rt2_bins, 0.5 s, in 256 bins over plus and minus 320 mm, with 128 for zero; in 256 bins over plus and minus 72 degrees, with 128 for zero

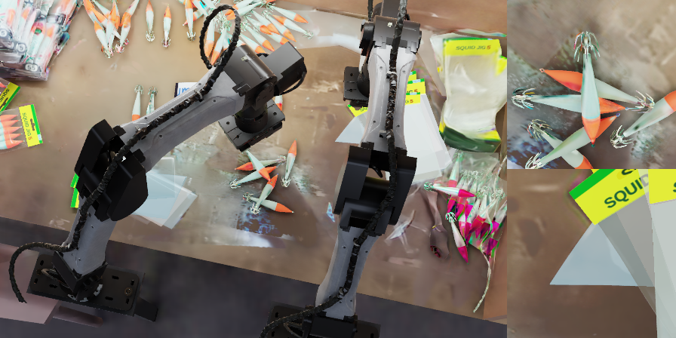R 426 -222 123, -2 0 -100, 13 -99 -1, 21. L 309 -34 136, -5 -7 -100, 71 -70 1, 44. Camera -75 -114 1168, 30 6 -95, 21 -98 0

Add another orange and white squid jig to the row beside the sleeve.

0 128 128 128 128 128 128 199 128 128 128 128 128 128 131
